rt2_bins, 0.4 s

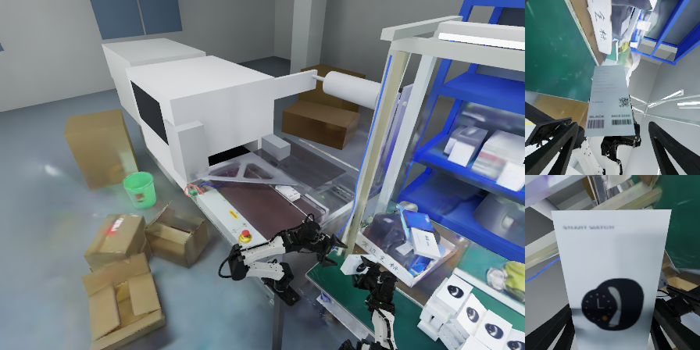R 229 -12 224, 46 87 -18, -45 5 -89, 80. L 191 64 255, 59 -74 -32, 42 -6 91, 94. Camera -572 -286 1244, 53 61 -59, 75 -66 0

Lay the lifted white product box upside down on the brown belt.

0 128 128 128 128 128 128 97 127 127 129 127 128 127 2
